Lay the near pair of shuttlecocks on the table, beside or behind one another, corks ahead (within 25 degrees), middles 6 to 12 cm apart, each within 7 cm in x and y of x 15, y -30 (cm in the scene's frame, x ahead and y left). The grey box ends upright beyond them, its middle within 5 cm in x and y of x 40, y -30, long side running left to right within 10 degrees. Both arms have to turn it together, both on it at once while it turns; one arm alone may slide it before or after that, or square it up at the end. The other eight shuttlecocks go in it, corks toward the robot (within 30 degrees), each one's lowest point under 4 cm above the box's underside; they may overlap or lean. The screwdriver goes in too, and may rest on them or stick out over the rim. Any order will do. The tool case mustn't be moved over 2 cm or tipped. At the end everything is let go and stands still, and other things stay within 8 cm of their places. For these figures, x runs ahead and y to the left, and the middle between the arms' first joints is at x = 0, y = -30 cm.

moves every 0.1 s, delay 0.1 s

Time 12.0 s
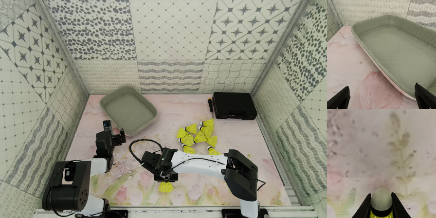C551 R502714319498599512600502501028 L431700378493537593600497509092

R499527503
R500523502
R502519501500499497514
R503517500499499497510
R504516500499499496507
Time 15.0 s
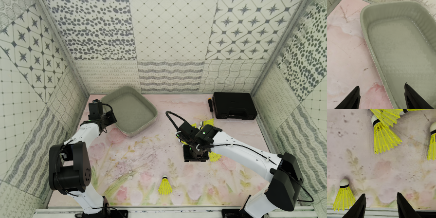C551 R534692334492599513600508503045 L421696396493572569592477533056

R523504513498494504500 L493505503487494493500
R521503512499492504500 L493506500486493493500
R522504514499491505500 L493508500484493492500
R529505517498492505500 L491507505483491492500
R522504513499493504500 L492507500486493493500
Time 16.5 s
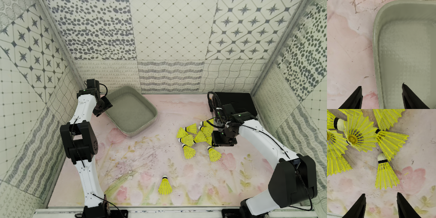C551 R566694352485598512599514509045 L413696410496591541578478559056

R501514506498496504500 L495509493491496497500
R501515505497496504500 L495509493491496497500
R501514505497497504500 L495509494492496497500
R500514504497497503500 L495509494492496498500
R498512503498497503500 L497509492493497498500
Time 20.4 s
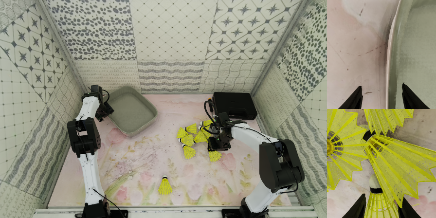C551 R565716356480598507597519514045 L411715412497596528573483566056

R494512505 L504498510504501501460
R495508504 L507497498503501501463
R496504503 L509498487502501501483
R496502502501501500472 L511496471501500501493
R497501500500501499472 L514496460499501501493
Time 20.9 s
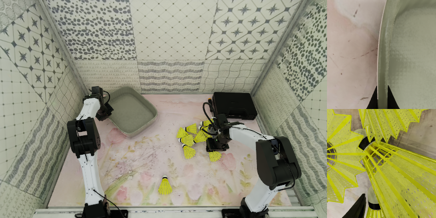C551 R564719357480598509597519515032 L412715411497594533573479565008

R497501500500501499485 L516496456498501501493
R495491491500501499493 L518496455
R494481483500501499493 L518495455
R493473477500501499493 L518495455
R493463474 L517495456
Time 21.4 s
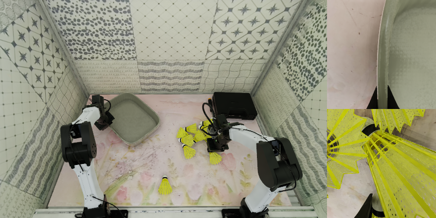C551 R562716354479597509597519515024 L418716393497594533572479566008

R494460472 L516495457
R494461468 L516494456499502502493
R497472474498502498490 L512494468
R498471474498502497490 L512494468
R498468474498502497504 L512494467500502502493
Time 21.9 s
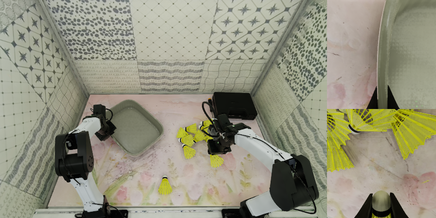C551 R560704345478597509597520516024 L422716379497595532572479567008

R496460472 L514494458500503502493
R497465480 L512493467499503502493
R500477487501503498500 L510493471499503502493
R503489493500503498500 L509493475
R503493497500502498500 L509493472
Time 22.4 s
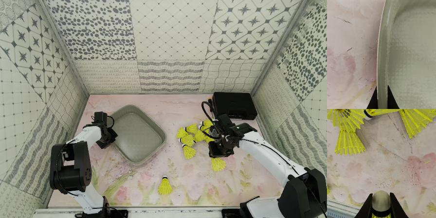C551 R558695338478597508597520515024 L426716367497595532572479567008

R502493499 L509493473500502502493
R501493500 L507493478500502502493
R501493501502501498500 L506493482500502502493
R501493501502502498500 L504493487500503502493
R501493501502502498500 L504493488500503502493
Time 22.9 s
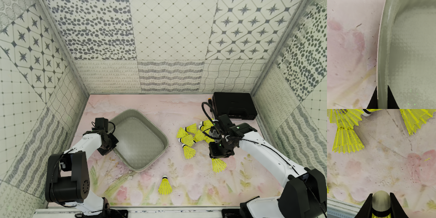C551 R558696337479597507597520515024 L428716360498595532572479567008

R501493501502501498500 L504493488500503502493
R501493501503501499500 L505493487501503502493
R501493501503501499500 L505493487501503502493
R501493501503501499500 L504493489500503502493
R501493501503501498500 L503492493500503502493
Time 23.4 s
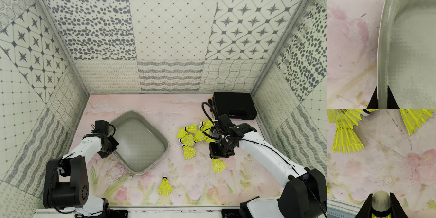C551 R558696337479597507597520515024 L429716356498595532571479567008

R501493501503501498500 L503492496501503502493
R501493501 L503493496501503502493
R500494501 L502493496501503502493
R500494501 L502493496501503502493
R500494501 L502493497501503502493
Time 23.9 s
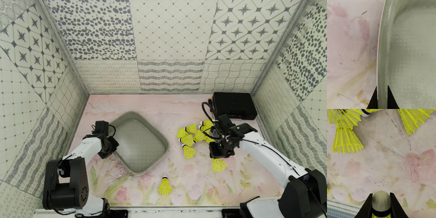C551 R558695337480598508597519514024 L429716356498595532571479567008

R500494501502501499490 L502493497501503502493
R500494501 L502493497500503502493
R500494501501500500504 L502493497500503502493
R500495501 L502492497501503502493
R500495502 L502492497501503502493
R500495502502500500490 L502493497501503502493
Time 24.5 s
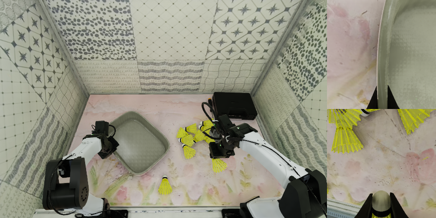C551 R558695337480598508597519514024 L429716356498595532571479567008

R500495502 L502493497501503502493
R500495502502500500504 L502493497500503502493
R500495502 L502493497501503502493
R500495502 L502493497501503502493
R500495502502500500490 L502493497501503502493
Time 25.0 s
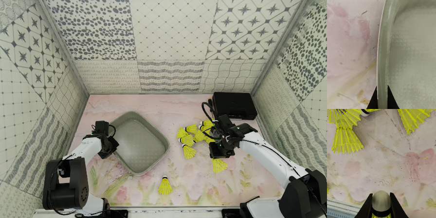C551 R558695337480598508597519514024 L429716356498595532571479567008

R500495502 L502493497501503502493
R500495502501500500504 L502493497500503502493
R500496502 L502493498501503502493
L501494500
R500500500500500499490 L500495501
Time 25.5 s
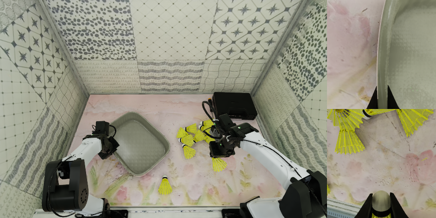C551 R558694338479597509597519514024 L430715355497595531572480566008

L500495501
R500501500500500499504 L500495501
L500496501
L500496502
R500501500500500500490 L500495502
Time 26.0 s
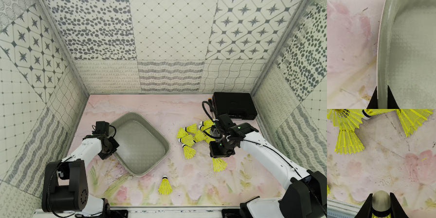C551 R558694338480597510597519514024 L430715355497595531572481566008

R487502492500501498490 L500496502501501501529
R474504485500502497504 L500496502501501501529
R470505482500503497500 L500495503502501501522
R470507481499507496500 L500482500
R472509482500510494490 L500469496502502501500
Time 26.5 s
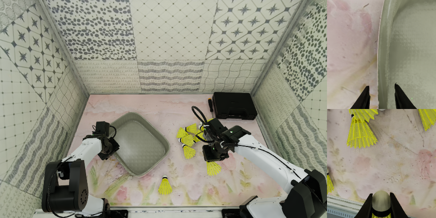C551 R549694332482598509597516517024 L430715353497595530573482566036

R470510481500510493490 L500459494503502501500
R468512482500511493504 L499458499502507501500
R468513485500512493500 L499463502501512501500
R468511487501512493500 L498470502499515500500
R468517489502512493490 L498477507498518500500
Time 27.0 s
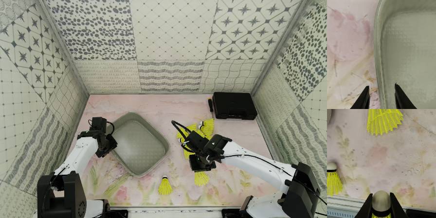C551 R534696322490599509599509513024 L430702352499595531579482558036

R470524490502512493490 L496481513498519499500
R474528492502511494504 L496485518499519499500
R483535499502509495500 L496491521499521499500
R489540506503508497500 L496492523500523499500
R496536508503506498490 L497493520501520499500
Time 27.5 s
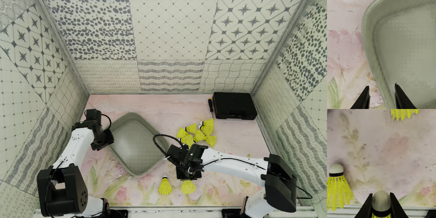C551 R524706318496599510600503505024 L428697357505596527590484540036

R501537506502504497490 L497493523502521498500
R501536506502502498504 L497494524502523498500
R501533507502502498500 L496494529502526497505
R503530506501501498500 L496496530503528497505
R503523505501501498490 L496496529504529496500
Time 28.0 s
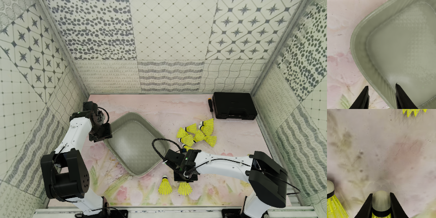C551 R523716319497599511600503503024 L426696366513596525598483514040

R504518504 L497496527504529496500
R506515503501501497514 L497496527505529496500
R508514502500501496514 L498497527505530495500
R509498500500501496510 L498497524505528495500
R509483497500501495500 L498498522505525495500
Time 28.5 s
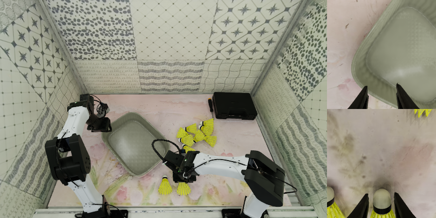C551 R522718320495599512600505503037 L424695377523595522596481479040

R509473496500501495500 L499498518504521495500
R508461498501499497500 L499498517504520495500
R510456497501497497500 L499498518505519494500
R513456496500495495500 L498499518505518494500
R513471496499495494500 L499500513504514494500
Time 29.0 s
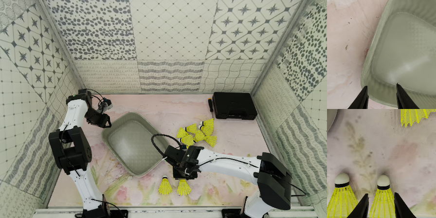C551 R521703320494599513600506503037 L423695383530593519588481456040

R519480507499493493500 L500500515504514494500
R526485518500490493500 L500501517504515494500
R528482529500488494500 L499501522505516494500
R528485537501486495500 L500506521505517493500
R526491538501483496500 L502509519504517493500
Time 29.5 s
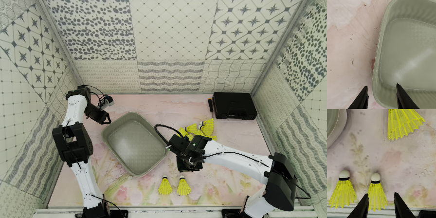C551 R527695328496599514599503511037 L422696391535592518577482439040

R525498537500481496500 L503511519504517493500
R518502525499484496500 L504508514503513493500
R515503526499483497505 L504505507502508494500
R514507530499482497505 L504501500500504494500
R517509536498481497500 L503499500501502495500
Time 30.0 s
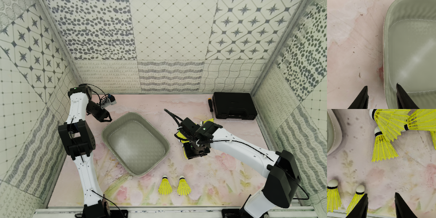C551 R535692341496599515596500528041 L422699395540591514567482428040

R514508530499485498500 L503499502501501495500
R511507530499484498500 L502499503501500495500
R511507532499482499500 L502499503501499495500
R514507539499481499500 L502499503501499495500
R513509531499485499500 L501499503501499495500
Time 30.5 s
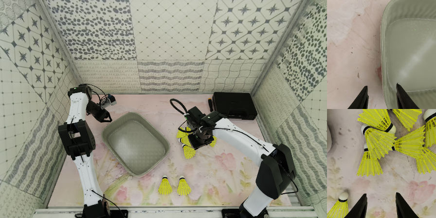C551 R542692355496599515591498542041 L422699395540590514566482427040

R512509530499484499500 L501500503501499495500
R512508532499483499500 L501500503501499495500
R514508539499482499500 L501500503501499496500
R513509530499487499500 L501500503501499496500
R513511527498486499500 L501500503501499496500
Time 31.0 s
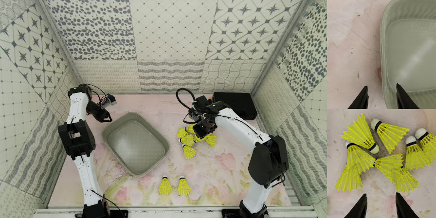C551 R549693370495598517583495555041 L422699395541590514566482427040

R513511528498485499500 L501500503501499496500
R513511535498485500500 L501500503501499496500
R514512528498488499500 L501500503501499496500
R511517521497489499500 L500500503500499497500
R506519514496490500500 L500501502
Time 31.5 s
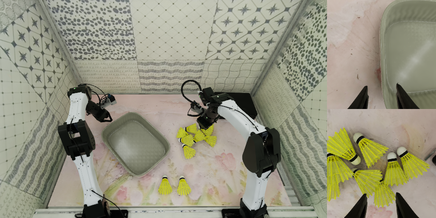C551 R554693381494598519575492565041 L423698395543589515566480427040

R504520514496491501500 L500502502
R505520513496493501500 L500502501
R505518512497495501500 L500502500
R503516511498495501500 L500502500
R502515510498496501500 L500502500
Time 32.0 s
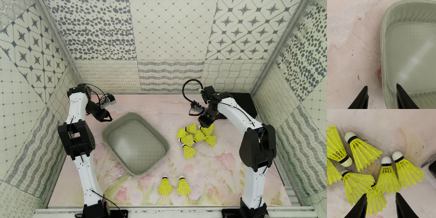C551 R556697386494598517570492571041 L423698396543589515566481427040

R502515510498496501500 L500502500
R502515510498497502500 L500502500
R503516510498497502500 L500502500
R502515507497498502500 L500502500
R501513505498498502500 L500502500
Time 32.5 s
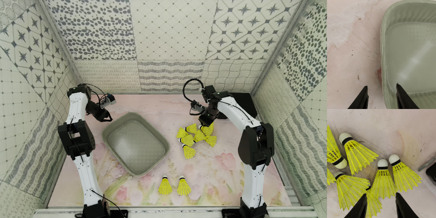C551 R557698389494598517568492573041 L423698396543589515566480427040

R499512503498499502500
R499511502497499502500
R499512502497499502500
R500512501497499502500
R500512501497499501500
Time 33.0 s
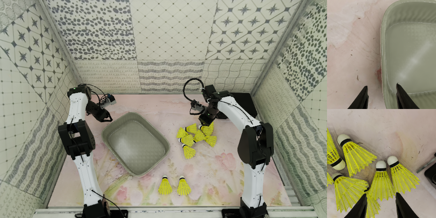C551 R557698389493598518567492573041 L423699396544589515566480428040

R500513500497499501500
R500513500497499501500
R500513500497499501500
R500513500497499501500
R500513500497500501500
R500512500497500501500
R501510500497500501500
R501507500
R501505500
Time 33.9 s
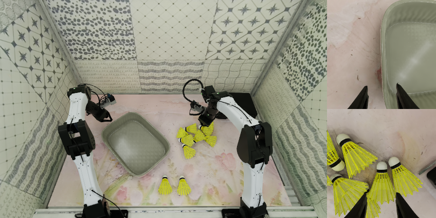C551 R557700389493598516567493574041 L423699396544589515566479428040

R501505500
R500504500
R500504500
R500504500
R500504500
R500504500
R500504500
R501503500
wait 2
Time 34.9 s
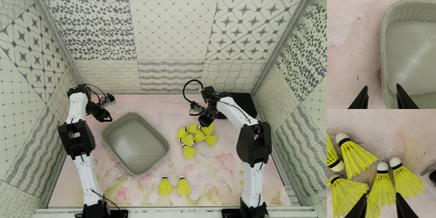C551 R557701389492599515567494574041 L423699396544589515566479428040

hold
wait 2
R498514503497501496496
R497529506493502493500
R496535506491502491500
R500540501491502490500
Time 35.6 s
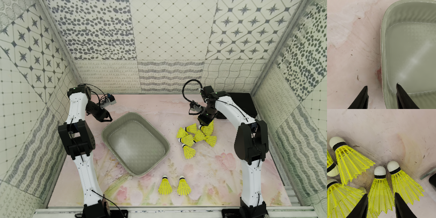C551 R557707393495599511568495574038 L423699396544589515566479428040

R501536496493502491500
R501526496497502494500
R501521499499502495500
R501517499500501496500
R501518498500501497500
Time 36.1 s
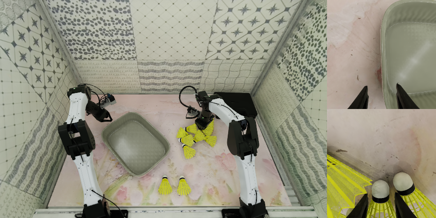C551 R557717393499600506568496573038 L423699396544589515566479428040

R501516496499501497500
R501512496499501497500
R500508497499501497479
R501507496499501497479
R501507496499501497489
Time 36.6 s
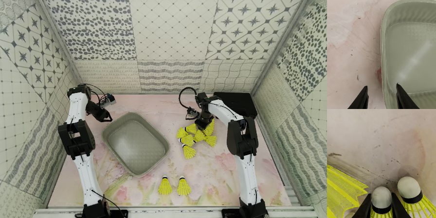C551 R557719393500600506568496573028 L423699396544589515566479428040

R501507496499501497490
R501507496499501497490
R501506496499501497490
R495492495499501497490
R489477494
R482458494502500499490
R477445493505500500490
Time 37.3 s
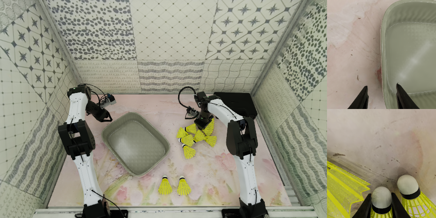C551 R554714394500600508568494573028 L423699396544589515566479428040

R478439490506501501490
R479429489508502501490
R487439492507502501490
R495455493506502500490
R502475492502502499490
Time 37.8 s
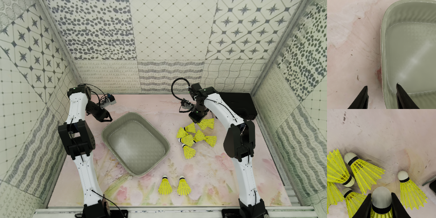C551 R545698393497599514567491573028 L423699396544589515566479428040

R504486492
R503487495
R502487497
R502487498503502499490
R502487498503501500490
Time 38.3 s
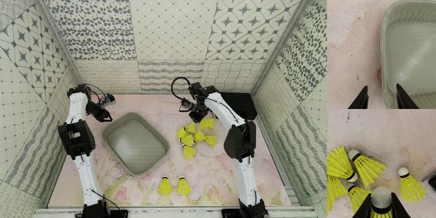C551 R546698392498599512568492573028 L423699396544589515566479428040

R502487498503501500490
R502487498503501500490
R501487498503501499490
R501486498503501499490
R501486498503501500490
R502486498503501500490
R502486498503501500490
R501486498503501500490
R501486498503501500490
R501487498503501500490
R501486498503501499490
R501486498503501499490
R502486498503501500490
R502486498503501500490
R501487498503501500490
R501487498503501500490
R501486498503501500490
R488488492503494499490
R474489486504488499490
R471489485504486499490
R464487483505481500490
R464484486506478500490
R464484486507475501490
R462487484506473501490
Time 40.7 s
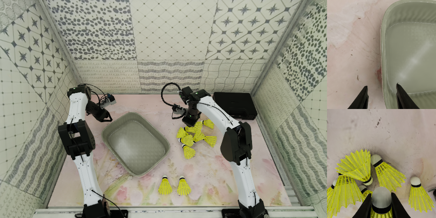C551 R533699386498599512549490587028 L423699396544589515566479428040

R462490483506472500490
R462492484505472500490
R464493483505471500490
R466494483505471500490
R467495484505471500490
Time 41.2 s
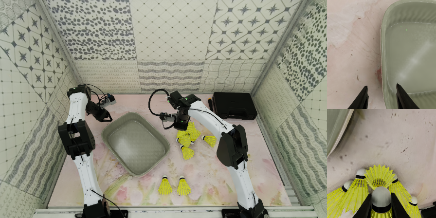C551 R519699380494599515517486598027 L423699396544589515566479428040

R466493484505471500490
R465492485506471501490
R464493485506471500490
R464495486506471500490
R464496486506471500490
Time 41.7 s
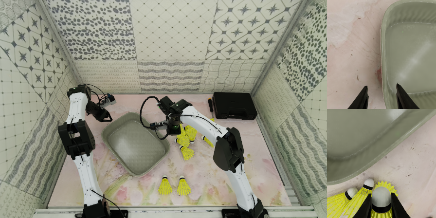C551 R506699374490598517482482597027 L423699396544589515566479428040

R462498486506471500490
R461501486506471499490
R459503485506471499490
R458504484507471499490
R457507485507472499490
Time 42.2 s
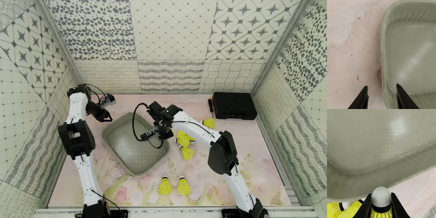C551 R492700368485597519450476583027 L423699396544589515566479428040

R456510486507473499490
R467508491506480499490
R473517496505484499490
R478521500504488499490
R477523503504490500490
